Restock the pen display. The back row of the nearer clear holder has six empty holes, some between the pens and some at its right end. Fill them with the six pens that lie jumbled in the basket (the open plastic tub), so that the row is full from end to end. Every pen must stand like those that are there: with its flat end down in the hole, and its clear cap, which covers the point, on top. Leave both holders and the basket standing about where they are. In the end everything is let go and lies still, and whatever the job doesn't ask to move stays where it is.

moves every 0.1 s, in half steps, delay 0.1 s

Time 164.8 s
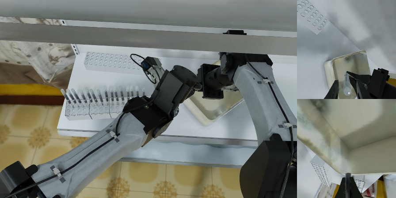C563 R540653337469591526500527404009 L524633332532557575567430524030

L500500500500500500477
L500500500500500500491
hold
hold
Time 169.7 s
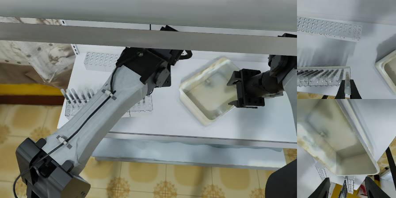C563 R564646327469591526501527404059 L502634338495584554600502505009

L507530507496502504500
L509534509496502504500
L509534511496500502500
L510530513
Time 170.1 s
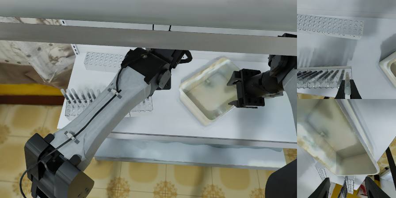C563 R564646327469591526501527404059 L502639338493585552600505504009

L509528511
L509528511
L509528507
L509528507
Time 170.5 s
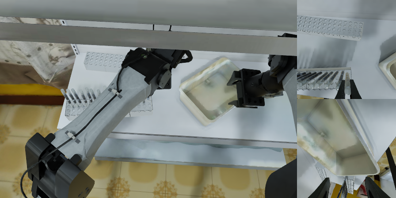C563 R564646327469591526501527404059 L502639339493585553600505505009

L509526507
L509526507
L509526507
L509526507
L509526507
L509526505
L509526505
L509526505
L509526505
L509526505
L509526505
L509526505
L504496502502500498500
L500464498507500495500
L498446496511500493500
L497428494515500488500
L499422494518498486500
L502418496520496484500
L504420496520496484500
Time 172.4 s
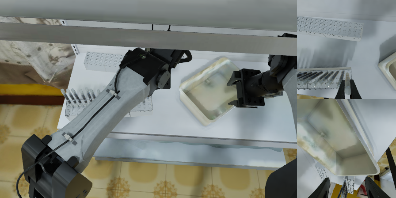C563 R564646327469591526501527404059 L502636339495583555600503505009

L503428494520494484500
L504446496515496488500
L502460496509496493500
L502478496505498495500
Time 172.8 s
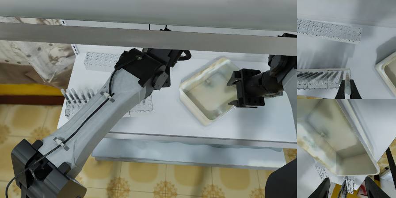C563 R564646327469591526501527404059 L502634339496582557600501507009

L502492496502498498500
L500498496500498498500
L502496498500498498500
L504496498
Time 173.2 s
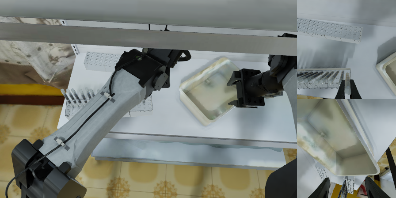C563 R564646327469591526501527404059 L501635338495582557600501507009

L506496497
L506494499
L506494499
L506494499
L506494499
L506494499
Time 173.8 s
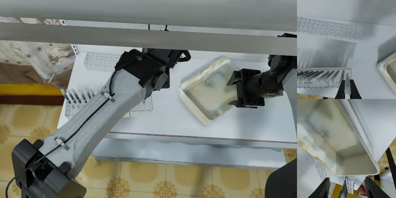C563 R564646327469591526501527404059 L501635338495583556600502507009

L504494502
L502494502
L502494502
L502494502
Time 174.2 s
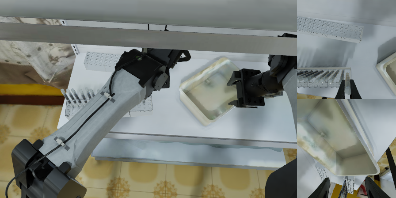C563 R564646327469591526501527404059 L501635338495583556600501508009

L502494502
L502494502
L502494502
L502494502
L502494502
L502494502
L502496502
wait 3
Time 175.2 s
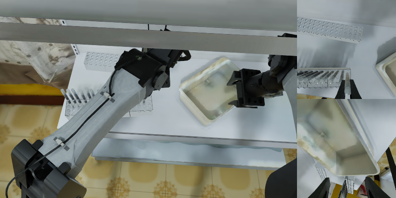C563 R564646327469591525501527404059 L501634338495582557600500508009

L502502500
L502506500
L502514502498500500500
L502520502496500502500
L504532504
L505538505494500503500
L505538505494500503500
L505542505495500505500
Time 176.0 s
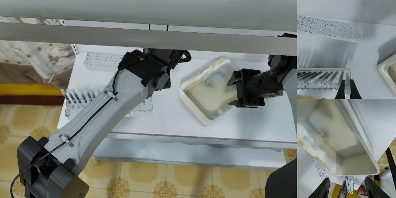C563 R564646327469591525501527404059 L502639339494584555600502508009

L505528505
L504522504
L502510504
L502502504
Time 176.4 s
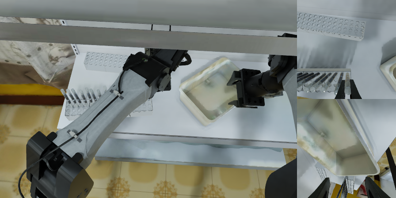C563 R564646327469591525501527404059 L502642339493584553600504508009

hold
hold
hold
hold
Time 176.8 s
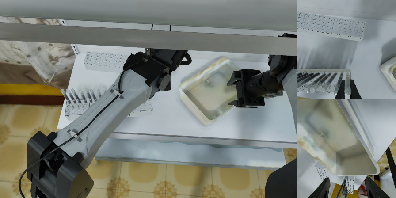C563 R564646327469591525501527404059 L502642340493584553600504508009

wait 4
L500502500
L500508500500498498500
L500514500498496500500
L498522498
